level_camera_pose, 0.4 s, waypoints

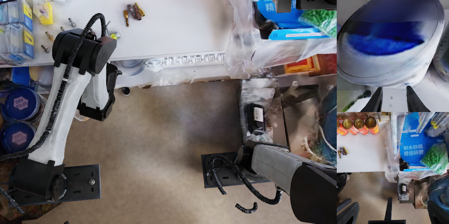R 236 404 288, -4 89 46, 100 1 7, 94. L -219 946 354, -34 58 74, 93 31 18, 34. Camera 1021, 4 98 21, 100 -4 0
R559601322496589546600501507094 L445736339466558574593531518034

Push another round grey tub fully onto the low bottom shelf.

L446733336466557575594527521033
